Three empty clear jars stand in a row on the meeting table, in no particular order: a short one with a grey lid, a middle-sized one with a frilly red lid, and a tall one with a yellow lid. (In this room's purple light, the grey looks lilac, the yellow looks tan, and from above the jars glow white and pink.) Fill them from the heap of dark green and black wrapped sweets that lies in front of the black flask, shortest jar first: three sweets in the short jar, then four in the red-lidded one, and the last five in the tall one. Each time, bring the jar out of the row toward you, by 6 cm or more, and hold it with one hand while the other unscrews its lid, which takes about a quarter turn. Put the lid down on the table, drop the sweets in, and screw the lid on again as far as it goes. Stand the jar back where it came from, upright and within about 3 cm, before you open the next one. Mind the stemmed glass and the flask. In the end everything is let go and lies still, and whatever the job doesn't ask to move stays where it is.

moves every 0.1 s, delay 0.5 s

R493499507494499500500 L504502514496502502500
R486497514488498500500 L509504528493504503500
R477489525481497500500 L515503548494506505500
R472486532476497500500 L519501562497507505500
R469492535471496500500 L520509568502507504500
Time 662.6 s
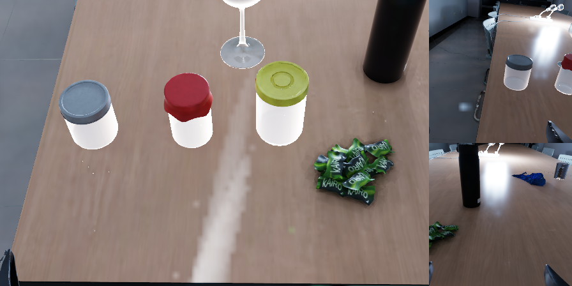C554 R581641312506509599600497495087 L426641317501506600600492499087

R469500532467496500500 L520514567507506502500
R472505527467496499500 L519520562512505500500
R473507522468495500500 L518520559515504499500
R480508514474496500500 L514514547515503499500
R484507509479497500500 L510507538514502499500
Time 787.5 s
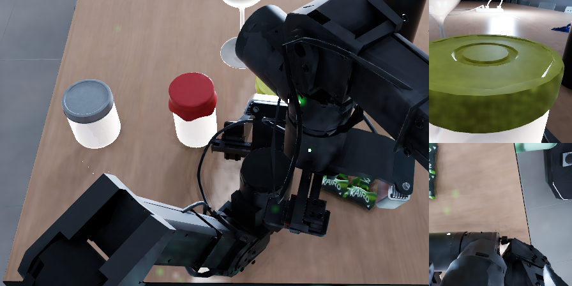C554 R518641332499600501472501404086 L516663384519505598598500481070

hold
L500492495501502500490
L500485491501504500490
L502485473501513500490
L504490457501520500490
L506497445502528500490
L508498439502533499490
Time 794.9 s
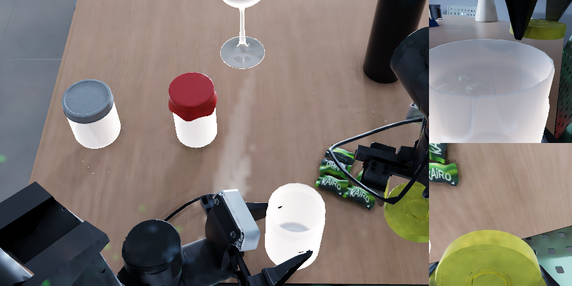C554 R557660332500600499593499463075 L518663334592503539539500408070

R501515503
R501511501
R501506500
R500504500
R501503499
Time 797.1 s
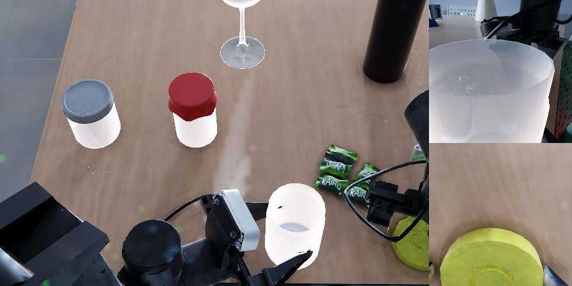C554 R560676334500600502593501464086 L518663334592503539539500408070

R480453520510469501481
R473452527511461501481
R469458530511459500469
R469465529510460500479
R474476522507467500479
R479481518506474501489
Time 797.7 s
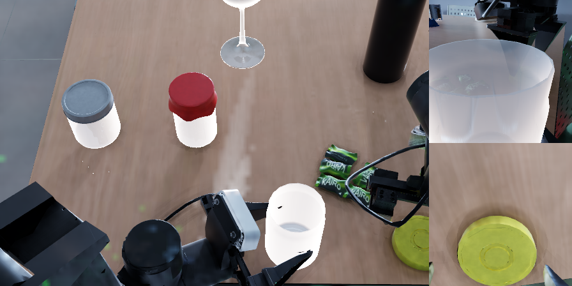C554 R557665337500600506598501482079 L518663334592503539539500408070

R485487511504483501491
R489490507503488501500
R492492503501493501500
R494494502501496502500
R495495500
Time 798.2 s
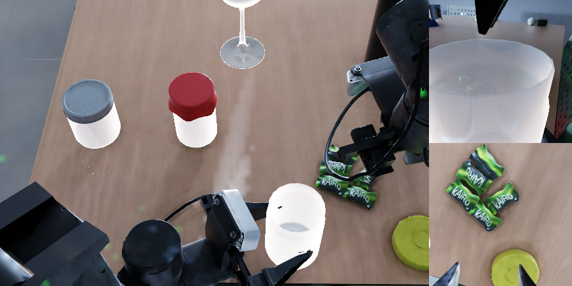C554 R546651351494598519594499534040 L518663334592503539539500408070

R495496500
R496496500
R496495501
R496495501
R497495501
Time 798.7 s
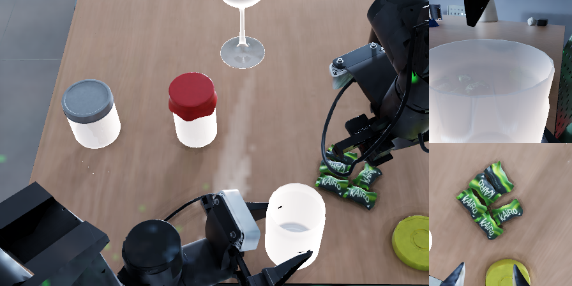C554 R545650352493598519590498543037 L518663334592503539539500408070

R498496501
R499497501
hold
hold
hold
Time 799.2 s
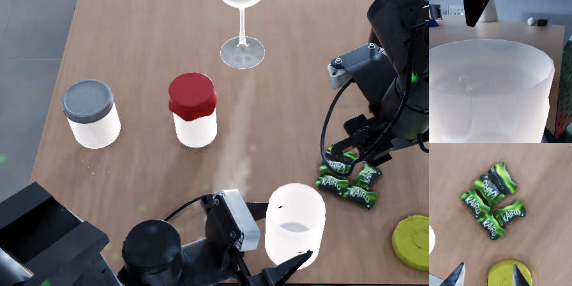C554 R544649352492598519590499544037 L518663334592503539539500408070

hold
R501503503499511501500
R502506506497521503500
R505515510495540505500
R507525512492554506500
R509532514490561506500
R509535514490561505500
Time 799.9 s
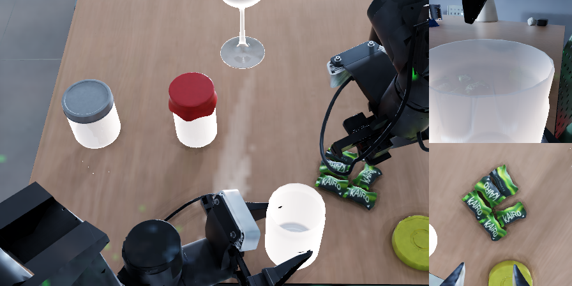C554 R543648353491598520591500542037 L518663334592503539539500408070

R508538510489551503500
R508539507489540501500
R506536502490525499500
R505532500491515498500
R503524498493508498500
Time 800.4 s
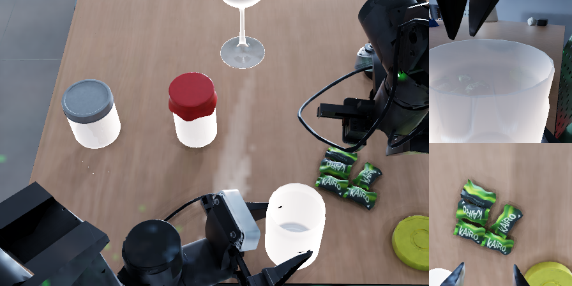C554 R545660359496599514592510462037 L518663334592503539539500408070

R503519497495504498500
R503513497496502498500
R503510498497501498500
R503508497497501498500
R503506496498501499500
